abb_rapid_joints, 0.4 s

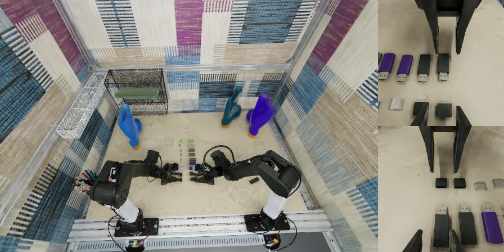R joints 39 103 37 18 -41 -35, 218 12 33, -2 83 -56, 100 0 -3, 29. L joints -13 94 33 -9 55 66, 227 113 39, -1 -84 -54, -100 -1 3, 29. Camera -120 53 896, 64 -1 -77, -3 -100 -1
T_ROB_R: MoveAbsJ [38.7,102.5,37.2,17.7,-40.5,-34.5], vmax, fine, tool0;
T_ROB_R: g_MoveTo 29.4;
T_ROB_L: MoveAbsJ [-12.9,94.2,32.7,-9.5,54.9,66.5], vmax, fine, tool0;
T_ROB_L: g_MoveTo 29.0;

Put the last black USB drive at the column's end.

T_ROB_R: MoveAbsJ [30.7,86.2,30.1,11.3,-38.8,-32.3], vmax, fine, tool0;
T_ROB_R: g_MoveTo 40.0;
T_ROB_L: MoveAbsJ [-20.9,83.9,32.3,-6.3,49.6,50.8], vmax, fine, tool0;
T_ROB_L: g_MoveTo 49.7;
